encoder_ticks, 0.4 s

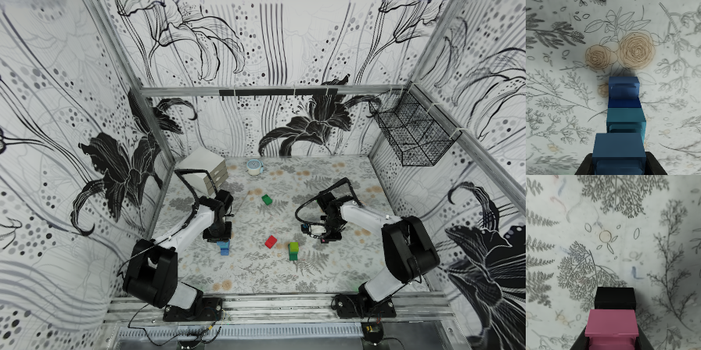R joints 21 94 55 -52 0 -69, 249 -213 44, -2 -1 -100, 100 -2 -2, 31. L joints -22 85 58 -65 2 -21, 222 222 91, -3 1 -100, 1 -100 -1, 31. Camera -119 54 906, 64 0 -77, -2 -100 -1
2287,3120,2676,1452,2049,1267,31,1802,3017,2712,1304,2068,1804,31

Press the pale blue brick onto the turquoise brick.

2288,3143,2669,1469,2048,1271,0,1800,3008,2713,1314,2067,1802,0
